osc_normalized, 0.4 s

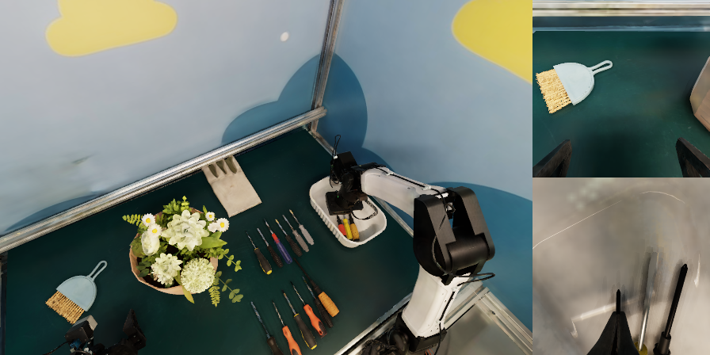R 373 -404 18, 11 -5 -99, -40 -91 0, 3. L 381 295 74, 90 -6 -43, -5 -100 3, 92. Camera 155 2 762, 50 -29 -82, -50 -87 1

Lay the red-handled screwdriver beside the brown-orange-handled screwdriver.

[-0.006, 0.065, 0.501, -0.007, -0.004, 0.060, 1.00, 0.000, 0.000, 0.000, 0.000, 0.000, 0.000, -1.00]
